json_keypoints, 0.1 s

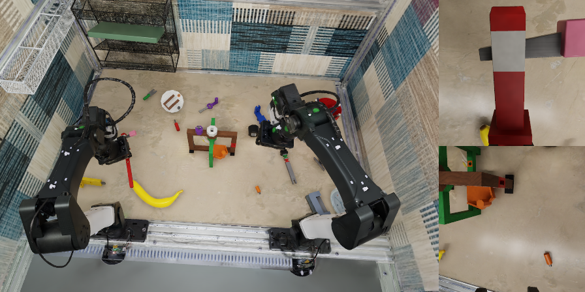R 247 -154 229, 24 33 -91, 4 -94 -33, 27. L 224 297 122, 29 -21 -93, 29 -91 30, 13. Camera -184 -28 946, 49 1 -87, 6 -100 2
{"right": {"points": [217.8, -193.5, 339.1, 245.7, -132.0, 237.1, 247.6, -176.6, 221.7]}, "left": {"points": [189.9, 322.4, 234.5, 229.0, 281.3, 127.4, 219.4, 311.8, 117.5]}}

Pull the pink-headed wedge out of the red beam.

{"right": {"points": [228.2, -166.7, 336.2, 248.5, -95.1, 239.2, 253.3, -137.5, 220.1]}, "left": {"points": [190.4, 309.1, 240.0, 235.0, 265.7, 136.9, 231.5, 284.1, 129.7]}}
